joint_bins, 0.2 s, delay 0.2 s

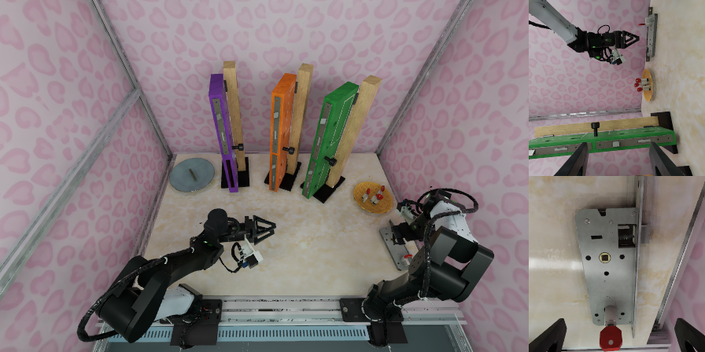R joints -37 89 63 -61 3 -43, 216 -480 89, 1 -8 -100, 10 -99 8, 92. L joints -29 73 21 46 54 98, 210 33 200, 12 -99 -7, 4 8 -100, 49. Camera -111 59 883, 63 0 -78, -1 -100 0

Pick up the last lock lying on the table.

128 128 128 129 128 128 250 128 128 128 125 129 129 135
